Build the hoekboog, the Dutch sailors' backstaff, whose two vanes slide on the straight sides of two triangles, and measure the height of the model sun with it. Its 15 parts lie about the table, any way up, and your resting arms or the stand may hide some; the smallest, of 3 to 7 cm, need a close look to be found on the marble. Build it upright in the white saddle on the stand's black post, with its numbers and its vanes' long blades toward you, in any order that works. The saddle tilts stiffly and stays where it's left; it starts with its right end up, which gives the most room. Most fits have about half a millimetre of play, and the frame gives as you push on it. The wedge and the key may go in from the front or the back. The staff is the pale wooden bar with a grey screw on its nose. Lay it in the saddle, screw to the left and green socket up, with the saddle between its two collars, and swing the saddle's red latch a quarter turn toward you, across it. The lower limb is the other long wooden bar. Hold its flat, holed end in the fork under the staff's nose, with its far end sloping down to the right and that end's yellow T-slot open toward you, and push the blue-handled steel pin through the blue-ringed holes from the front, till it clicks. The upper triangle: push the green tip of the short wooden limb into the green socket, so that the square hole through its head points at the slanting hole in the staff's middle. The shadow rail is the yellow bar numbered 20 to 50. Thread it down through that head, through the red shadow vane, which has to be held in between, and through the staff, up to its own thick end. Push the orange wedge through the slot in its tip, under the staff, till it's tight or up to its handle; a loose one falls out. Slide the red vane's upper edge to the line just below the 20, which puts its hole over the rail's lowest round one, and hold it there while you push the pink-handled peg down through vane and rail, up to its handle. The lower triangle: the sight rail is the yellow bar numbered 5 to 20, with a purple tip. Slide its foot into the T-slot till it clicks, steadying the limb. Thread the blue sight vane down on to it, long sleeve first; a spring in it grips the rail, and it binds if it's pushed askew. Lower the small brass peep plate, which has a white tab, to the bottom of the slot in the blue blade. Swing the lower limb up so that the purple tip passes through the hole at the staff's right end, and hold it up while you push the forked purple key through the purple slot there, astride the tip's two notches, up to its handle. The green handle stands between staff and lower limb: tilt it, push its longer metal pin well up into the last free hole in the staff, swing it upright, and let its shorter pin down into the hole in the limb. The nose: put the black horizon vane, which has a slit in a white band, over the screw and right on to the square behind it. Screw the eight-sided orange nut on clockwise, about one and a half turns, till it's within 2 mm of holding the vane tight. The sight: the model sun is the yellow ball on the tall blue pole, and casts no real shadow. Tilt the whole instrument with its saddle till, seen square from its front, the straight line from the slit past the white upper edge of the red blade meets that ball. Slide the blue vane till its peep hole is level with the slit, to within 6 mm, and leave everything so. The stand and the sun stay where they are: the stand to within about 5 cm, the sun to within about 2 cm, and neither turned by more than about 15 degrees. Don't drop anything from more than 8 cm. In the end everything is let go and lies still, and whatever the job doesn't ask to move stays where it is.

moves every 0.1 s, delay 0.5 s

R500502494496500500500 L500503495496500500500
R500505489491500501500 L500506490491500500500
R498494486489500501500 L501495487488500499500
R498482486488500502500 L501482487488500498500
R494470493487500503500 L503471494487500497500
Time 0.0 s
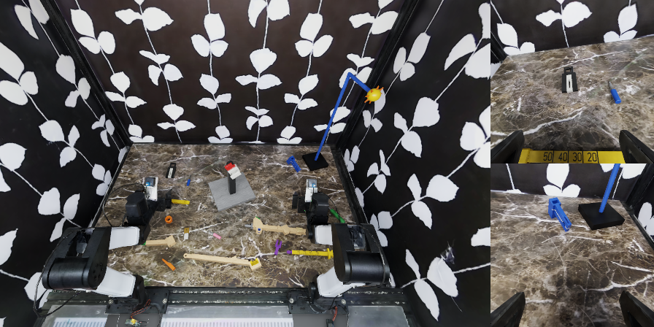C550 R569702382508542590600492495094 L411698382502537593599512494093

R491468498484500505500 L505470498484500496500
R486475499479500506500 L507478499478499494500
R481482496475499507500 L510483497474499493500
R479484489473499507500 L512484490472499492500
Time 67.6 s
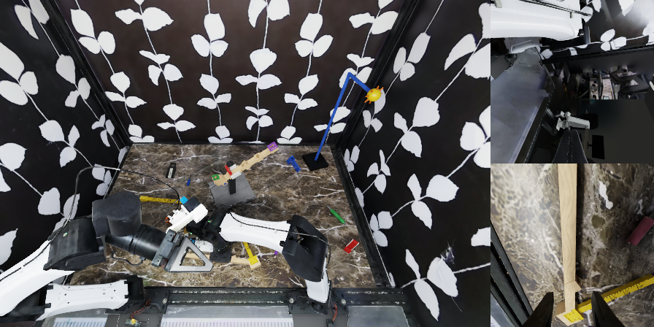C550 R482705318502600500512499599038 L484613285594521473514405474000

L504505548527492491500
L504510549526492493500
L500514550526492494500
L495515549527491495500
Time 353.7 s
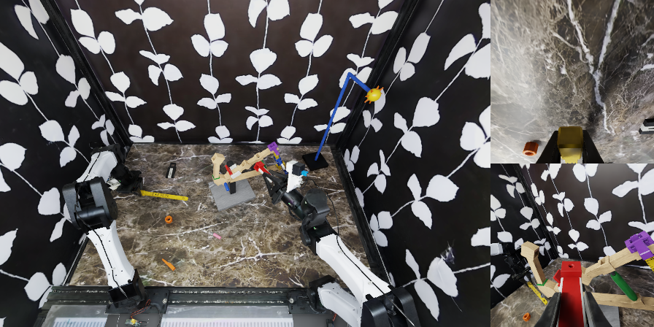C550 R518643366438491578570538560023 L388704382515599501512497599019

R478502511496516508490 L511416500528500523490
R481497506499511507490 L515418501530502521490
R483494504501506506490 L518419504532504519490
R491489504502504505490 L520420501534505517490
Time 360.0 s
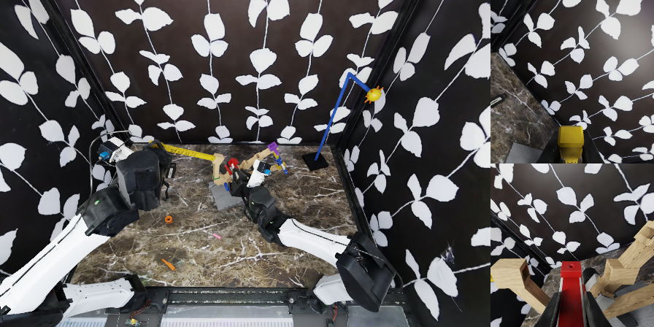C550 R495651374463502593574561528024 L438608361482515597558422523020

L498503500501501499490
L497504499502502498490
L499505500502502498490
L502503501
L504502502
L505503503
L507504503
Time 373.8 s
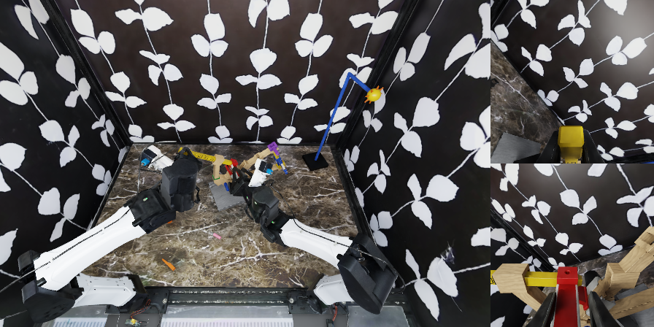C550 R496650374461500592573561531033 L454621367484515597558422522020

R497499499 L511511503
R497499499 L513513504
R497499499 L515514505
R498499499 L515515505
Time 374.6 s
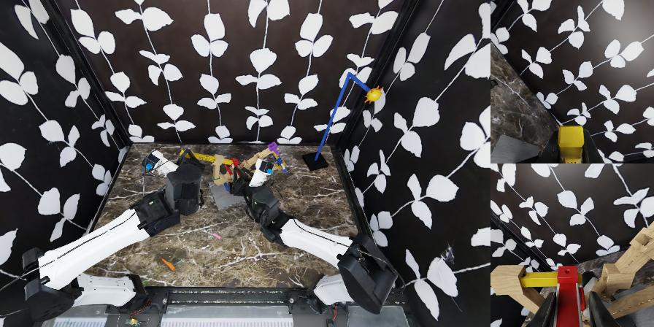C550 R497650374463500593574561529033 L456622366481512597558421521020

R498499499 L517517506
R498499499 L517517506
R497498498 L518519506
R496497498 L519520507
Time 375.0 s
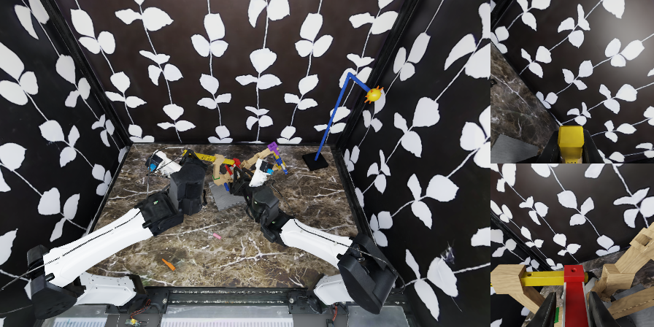C550 R497650374463500593574561529033 L457624367480512597558421521020

R496497498 L519520507
R496497498 L521521507499503499500
R496496497 L523523508499503499500
R496496497 L524523508499504499500
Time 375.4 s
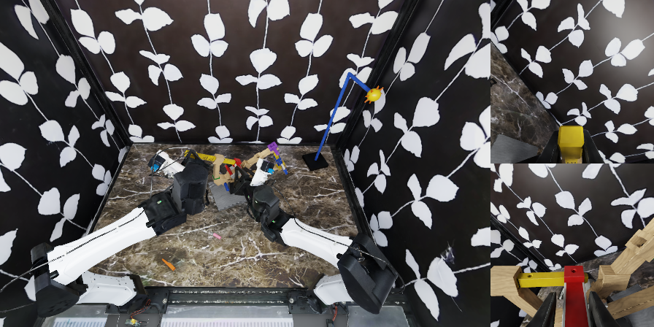C550 R498650375464501593575560528033 L458624368480511597558421521020

R496496497 L526525508498505499500
R495495497501498501500 L527526508498506499500
R495495497501497501500 L528527508498506499500
R500500500500500500500 L500500500500500500500
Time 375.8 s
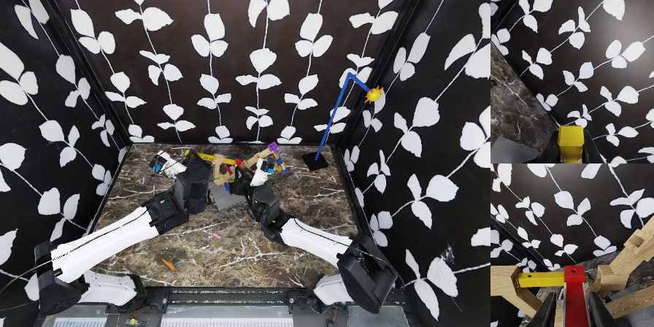C550 R498651375464501593575560528033 L458624368477510597557421522020

L500500500
hold
R502500501 L504502501
R502500501 L504502502
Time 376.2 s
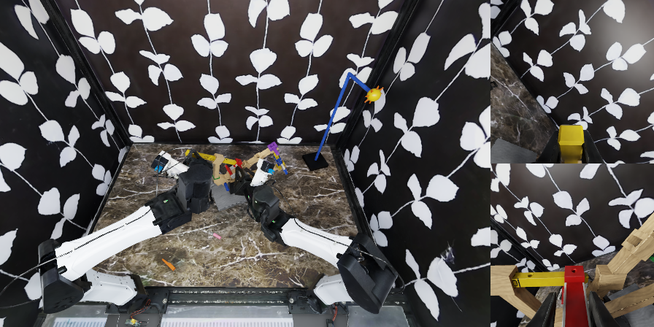C550 R499651375465502594575560527033 L458625369475509596557421523020

R502500501 L504502502
R502500501 L504502501
R502500501 L504502501
R502500501 L503502501
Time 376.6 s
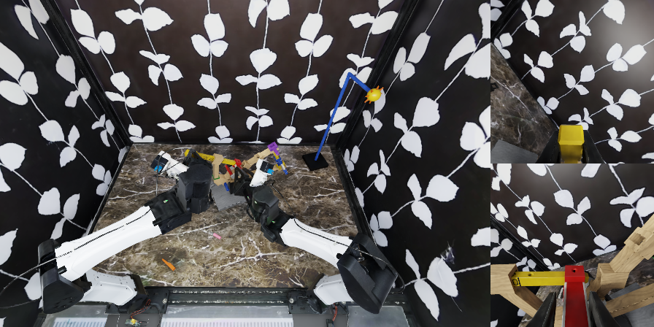C550 R498651375464502593575560528033 L458625369474509596557421523020

R502500501 L503502501
R502500501 L503502501
R502500501 L503502501
R502500501 L503502501
R502500501 L505504502
L507506502500502499500
L509508503500503498500
L511510503501503498500
L512512503501504498500
L514514503500503498500
L515514503500503499500
R498499499 L516515503500503499500
R497499498 L516517503500503499500
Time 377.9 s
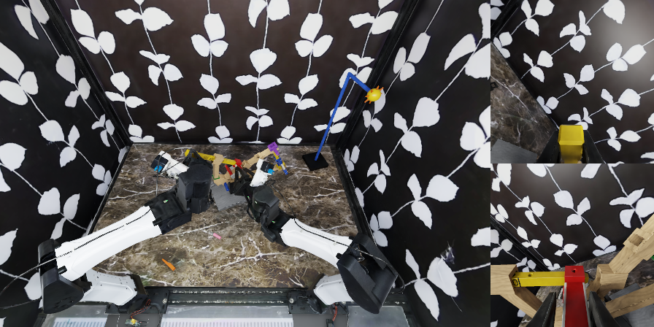C550 R499651375465502594575560527033 L458625369475509596557421523020

R496498498 L516518504500503500500
R495497498 L517519505499503500500
R494497497 L518519506499503500500
R500500500500500500500 L500500500500500500500
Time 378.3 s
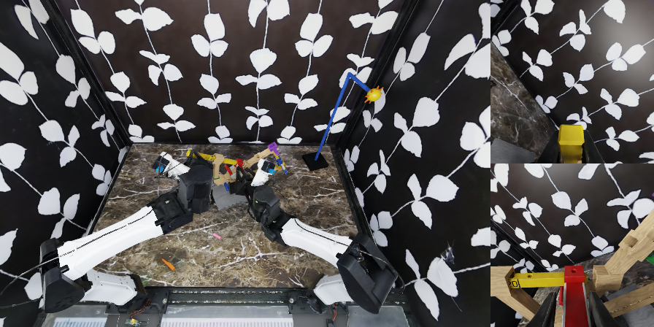C550 R500652376466502594576560526033 L459626369475509596556420522020

R500500500 L500500500
hold
hold
hold
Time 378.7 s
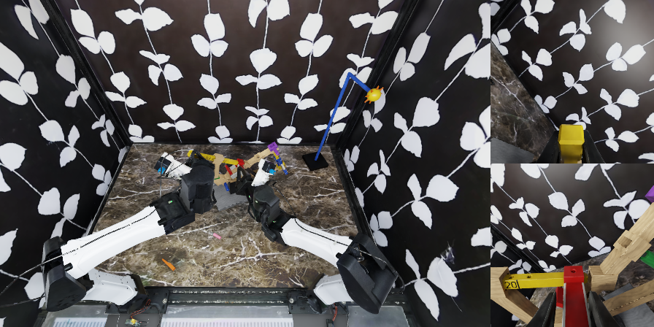C550 R501652376468503595577559524033 L460627370474508596555420522020

hold
hold
hold
hold
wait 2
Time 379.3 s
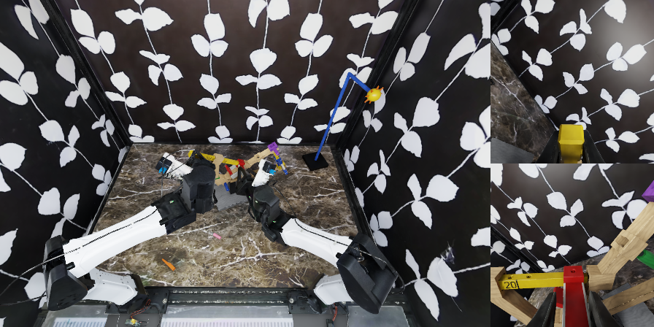C550 R501653376468503595577559524033 L460627370474508596555420522020

L503502501
L506504501499502500500
L508506502
L510508502499503501500
L513509503498503501500
L514510503498504501500
L515512503498504501500
L517514503498504501500
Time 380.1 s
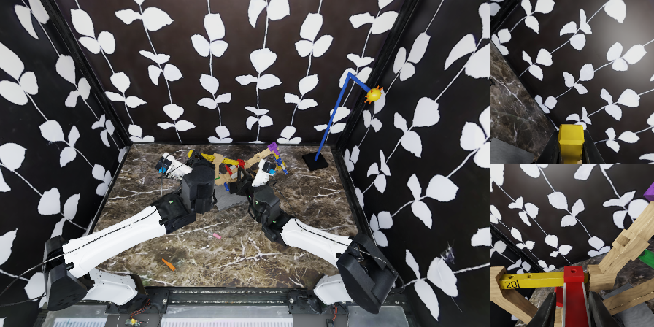C550 R501653376468503595577559524033 L460627370474508596555420522020

L518516503498504501500
L519518504498504501500
R498499499 L519519505498504502500
R498498499 L519520505498504502500
R497497498 L520520506498504502500
R496496498 L521520507498503502500
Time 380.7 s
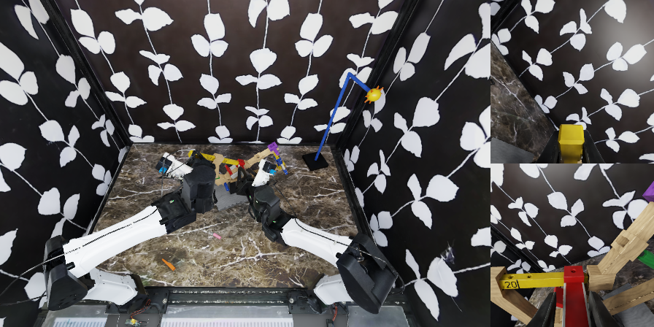C550 R501653376468503595577559524033 L460627370474508596555419522020

R495496497 L522520508498504502500
R495496497 L525521508498504502500
R500500500500500500500 L500500500500500500500
hold
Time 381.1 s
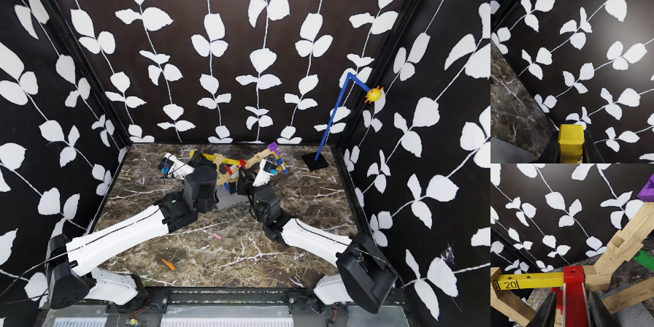C550 R502653377469504595577559523033 L461628371474508596555419522020

hold
L502501500
L503502501
L503502501
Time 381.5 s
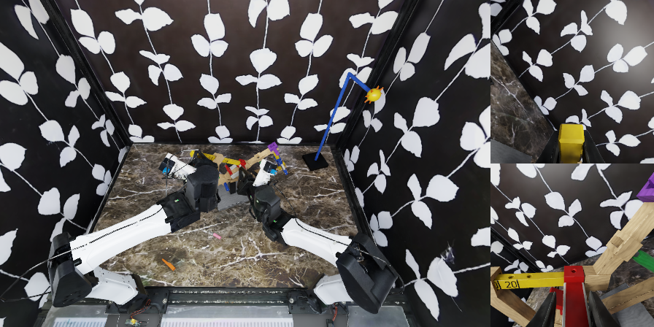C550 R502654377469504595577559523033 L461628371472507596554419522020

L503501501
L503502501
L502502501
L502502501
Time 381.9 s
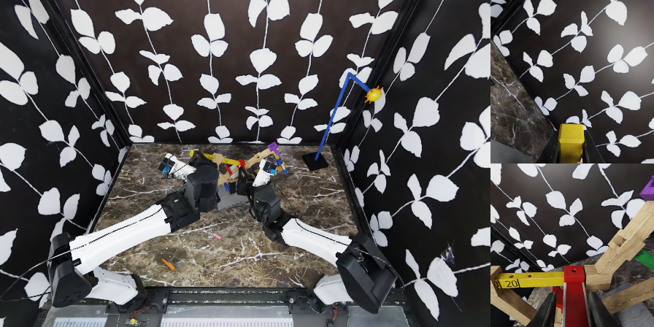C550 R502654377468504595577559524033 L461628371471507596554419522020

L502501500
L502502500
L502501500
L504503501
L506505501
L509507501499502500500
L511509502499503501500
L513511502499503501500
L515513503499504501500
L515513503499504501500
L516515503499504501500
L518517502499504501500
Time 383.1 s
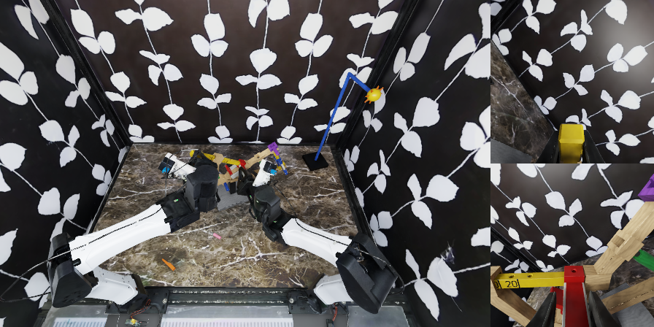C550 R502654377469504595577559523033 L461628371472508596554419522020

L500500500500500500500
hold
hold
hold
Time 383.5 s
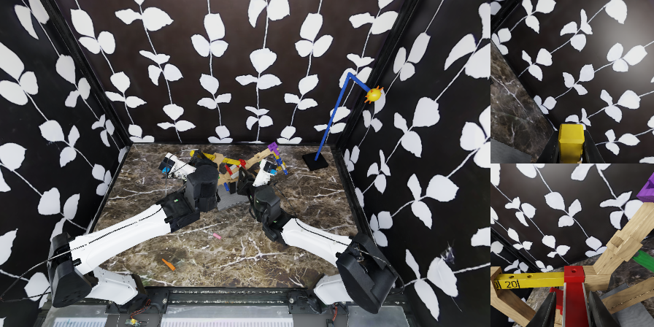C550 R502654377469504595577559523033 L461628371473508596554419522020

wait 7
L503502501
L506504501499502501500
L508506502
L510508502499503502500
L513510503498504502500
L515511503498504503500
L517513504498505503500
L517513504498505503500
L519515504498505503500
L521518504498505503500
L522519504498505503500
L523522505498505503500
L500500500500500500500
L500500500
hold
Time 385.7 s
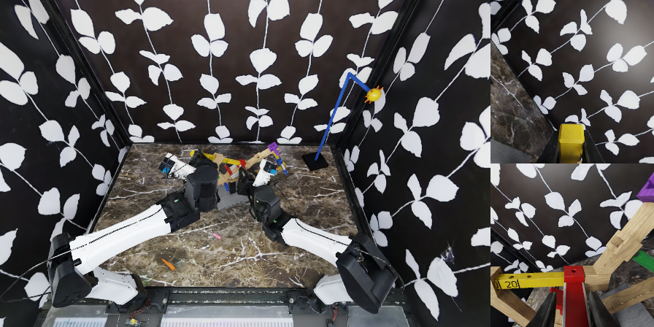C550 R502654377469504595577559523033 L461628371473507596554419522020

hold
R501502500501498501500
R502505500501495503500
R502507500501493504500
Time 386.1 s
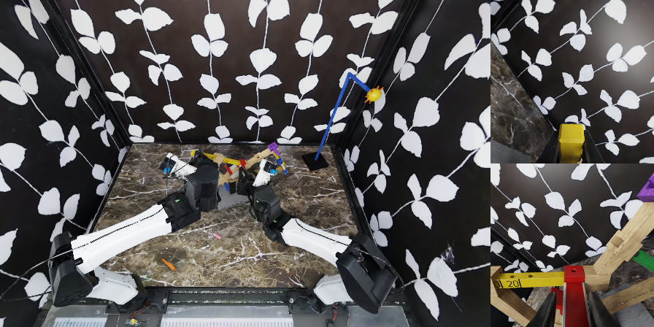C550 R502654377469504595577559523033 L462628372472507596554419522020

R503509500501492504500
R503509500500494502500
R503509500499497501500
R503509501
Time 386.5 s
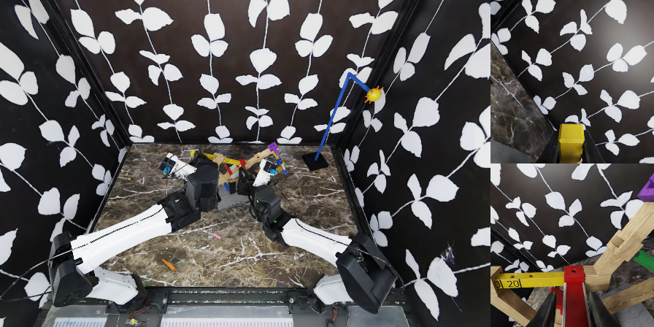C550 R502654377468503595577559524033 L461628372472507596554419522020

R503509501
R503509501497502499500
R503509501497502499500 L499499499
R503509501498502499500
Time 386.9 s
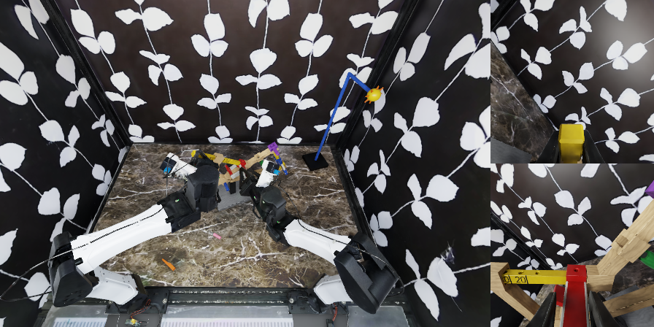C550 R502654377460499592572562532033 L462629372474508596555419521020

R503509501498501499500
R503508501498502498500
R503507502498502498500 L498499500
R504506503498502498500 L498499500
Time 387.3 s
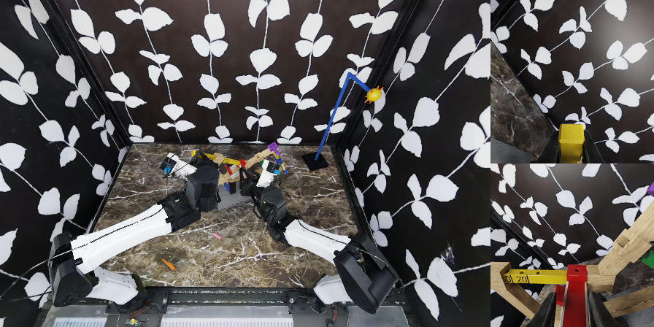C550 R502654377459498591571562533033 L462629372474508596555419521020

R503506503498502498500 L498499500
R503506502498502498500
R503505502498502498500
R504503502
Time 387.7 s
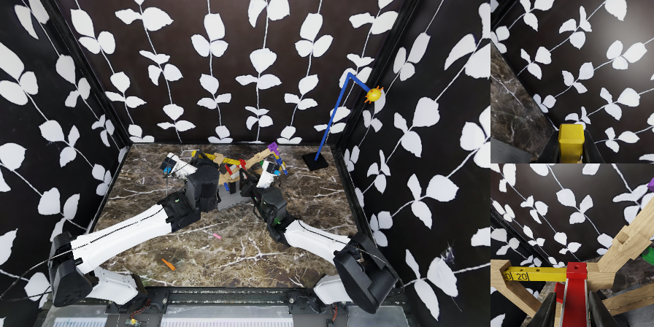C550 R502654376458498591570563534033 L462629372474508596555419521020

R504501502 L498499500
R504499502
R504497502 L498499500
R503497502
R502496501
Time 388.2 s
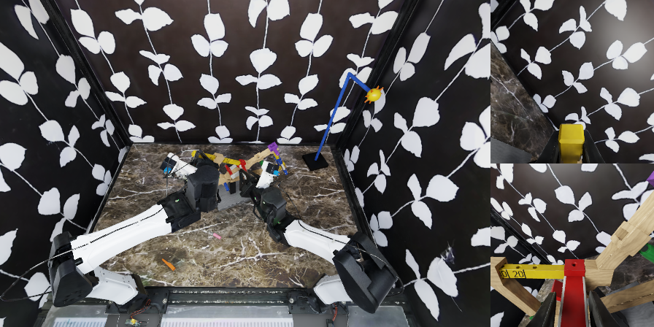C550 R502656376458500591571562533033 L462629372474508596555419521020

R502496501
R502496501
R502496501
R501496500
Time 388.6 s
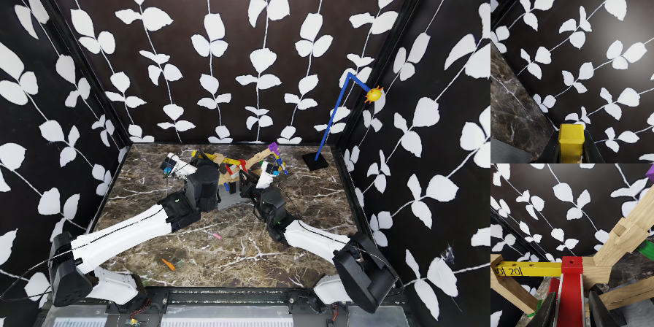C550 R502657376458502591572562532033 L462629372474508596555419521020

R500496500
R500496500
R500496500
R500498500501500501507 L500500500
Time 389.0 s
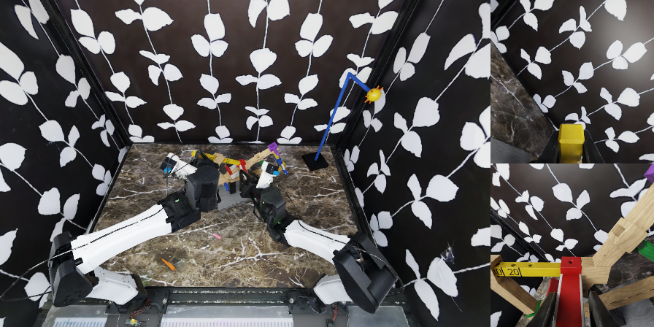C550 R502657376458502591572562532033 L462629372474508596555419521020

R500500500500500500507 L501500500500501500500
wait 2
L503502500499499500500
L505504501498498500500
L507506501496498500500
L507506502495498500500
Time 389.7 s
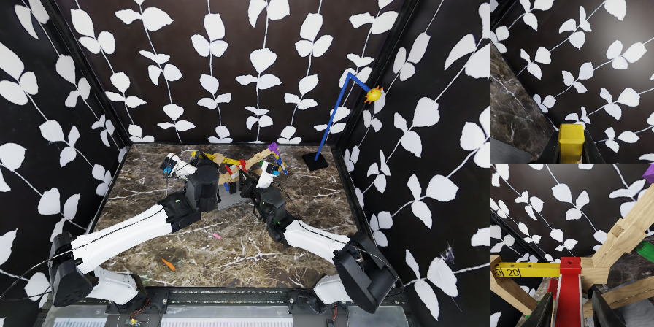C550 R502657376459502591572562531039 L462629372474508596555419521020

L506506502496499500500
L505505501
L505504500
L506505501
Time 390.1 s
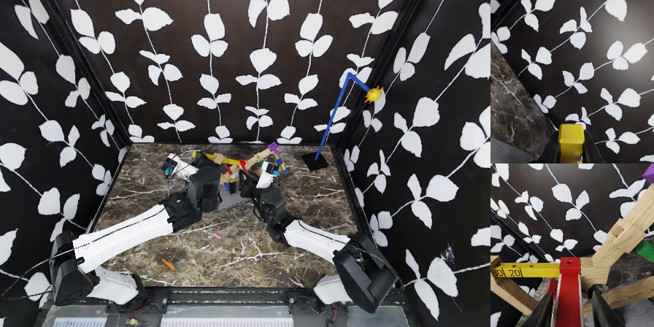C550 R502657376459502591572562531039 L463629372473508596555419522020

L508506502
L507505502
L507505502
L507505502
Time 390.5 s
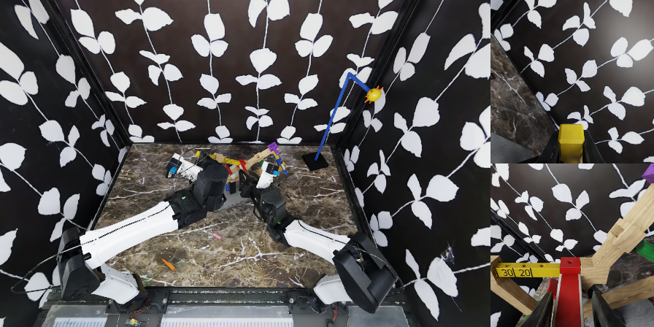C550 R502657376459502591572562531039 L465631373472510595554419525020

L507505502
L508505503
L508505503
L507504503
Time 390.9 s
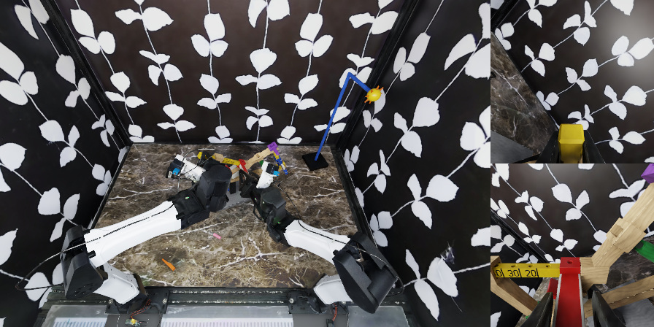C550 R502657376459502591572562531039 L466632373471510595554419525020

L507504503
L508504503
L508504503
L506503502
